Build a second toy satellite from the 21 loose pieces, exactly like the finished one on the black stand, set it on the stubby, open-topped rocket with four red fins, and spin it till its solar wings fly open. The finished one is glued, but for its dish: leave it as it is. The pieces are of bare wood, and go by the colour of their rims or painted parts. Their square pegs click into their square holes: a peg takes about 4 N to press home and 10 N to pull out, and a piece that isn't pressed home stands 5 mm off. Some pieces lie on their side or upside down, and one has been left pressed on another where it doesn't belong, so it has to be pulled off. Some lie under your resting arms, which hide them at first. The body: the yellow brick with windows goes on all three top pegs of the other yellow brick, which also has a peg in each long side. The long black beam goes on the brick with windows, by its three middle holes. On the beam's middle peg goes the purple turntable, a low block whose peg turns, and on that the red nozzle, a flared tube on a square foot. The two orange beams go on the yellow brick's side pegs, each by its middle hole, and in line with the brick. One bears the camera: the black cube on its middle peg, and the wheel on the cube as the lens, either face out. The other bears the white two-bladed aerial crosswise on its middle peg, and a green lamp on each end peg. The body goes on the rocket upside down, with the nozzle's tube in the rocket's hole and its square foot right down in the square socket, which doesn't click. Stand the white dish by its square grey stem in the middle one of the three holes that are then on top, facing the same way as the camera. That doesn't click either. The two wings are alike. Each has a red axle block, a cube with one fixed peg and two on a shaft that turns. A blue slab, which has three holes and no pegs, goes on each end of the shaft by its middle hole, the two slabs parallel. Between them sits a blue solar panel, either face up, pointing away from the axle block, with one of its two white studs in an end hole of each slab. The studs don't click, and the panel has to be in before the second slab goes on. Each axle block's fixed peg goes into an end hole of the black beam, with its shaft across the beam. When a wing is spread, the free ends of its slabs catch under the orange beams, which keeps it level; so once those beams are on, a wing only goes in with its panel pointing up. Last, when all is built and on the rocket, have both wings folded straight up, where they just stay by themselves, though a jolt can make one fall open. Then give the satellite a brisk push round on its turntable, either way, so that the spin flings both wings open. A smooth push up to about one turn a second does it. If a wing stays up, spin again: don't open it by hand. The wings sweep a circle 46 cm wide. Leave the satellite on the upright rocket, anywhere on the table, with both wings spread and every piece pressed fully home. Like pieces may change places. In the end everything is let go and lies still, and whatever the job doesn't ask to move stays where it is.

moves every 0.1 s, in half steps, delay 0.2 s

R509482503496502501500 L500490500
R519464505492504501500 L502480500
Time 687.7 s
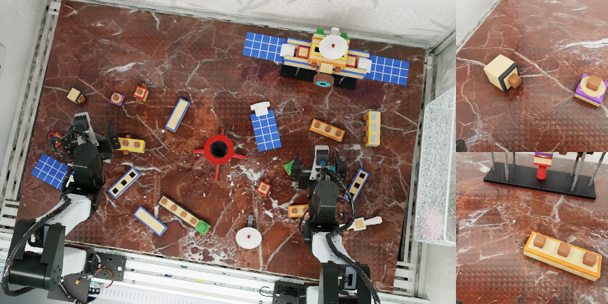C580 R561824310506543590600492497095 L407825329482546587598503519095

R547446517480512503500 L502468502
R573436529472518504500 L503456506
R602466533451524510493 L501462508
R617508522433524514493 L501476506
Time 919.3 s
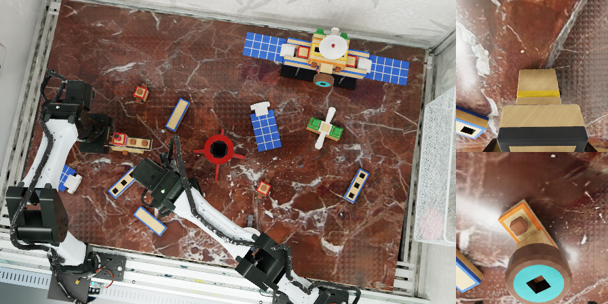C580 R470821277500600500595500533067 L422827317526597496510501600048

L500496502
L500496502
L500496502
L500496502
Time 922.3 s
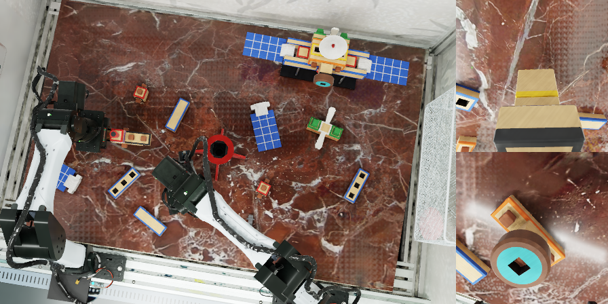C580 R477815277479598502597520510067 L425811316531594513511482598031

R487430522495552588500 L594446481562510446490
R487422522494548592500 L599438497568516443490
R486412524495542596500 L600432505572520440490
R488398524495532600500 L601426509571528438490
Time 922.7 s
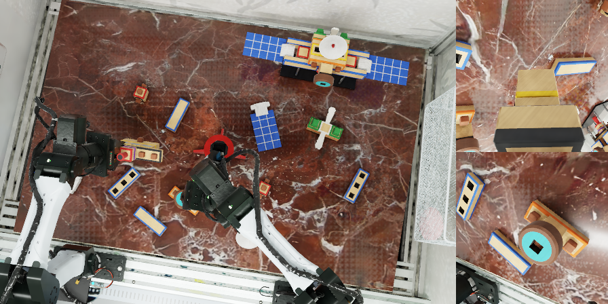C580 R480805278446583511581555481067 L437805306550580534510455589031

R490386524498524604500 L601422509571534438490
R497376523500512603500 L600412507572540440490
R505372519502500603500 L602404502574544442490
R509382519503490587500 L594398495574546444490
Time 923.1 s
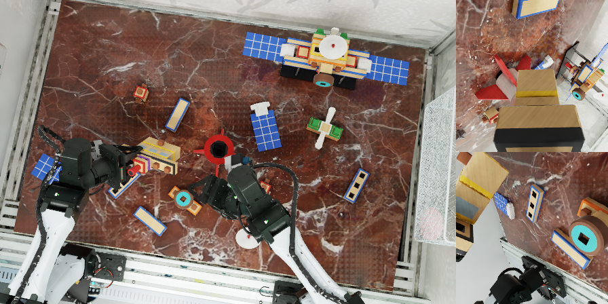C580 R483794280418553522544583465067 L450800304572552545506430571031

R513396516507482572500 L588394490573548446490
R501418506512482549500 L573404491564542456490
R492448501513484528500 L559416489557538463490
R486474498510488515500 L537434488544526473490
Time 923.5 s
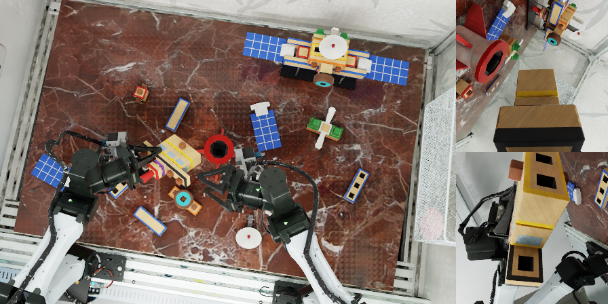C580 R486779285405520523511593464067 L463791303590522538501413549031

R484488504507494509500 L519452491531516481490
R489492506507496507500 L509468495520508487490
R491492505509496505500 L506482497513506492490
R492490503509498505500 L504490497509504493490
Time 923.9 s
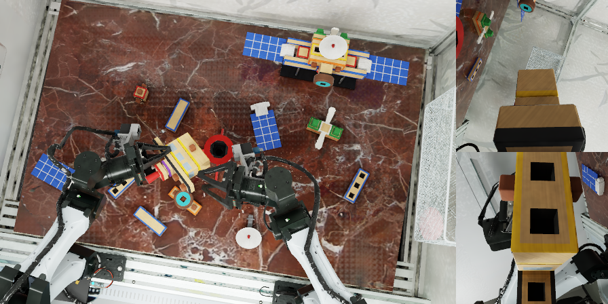C580 R485777285403515520507594466067 L467784302594509532496407536031

R492492503509498505500 L502494498507504495490
R492492503509498505500 L502494500507502495490
R494492503509498505500 L502492502508502497490
R494496503507498503500 L500490502508500497490
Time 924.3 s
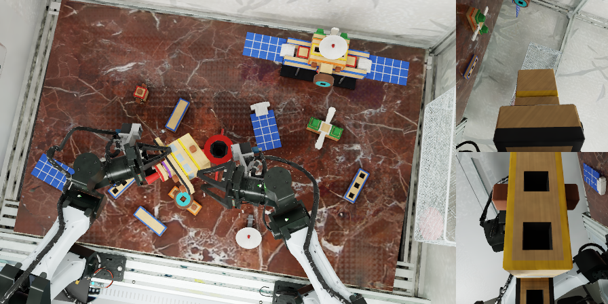C580 R484776285403514520507594467067 L468784301595507531496406535031

R496498501 L500492502
L498496500
hold
hold
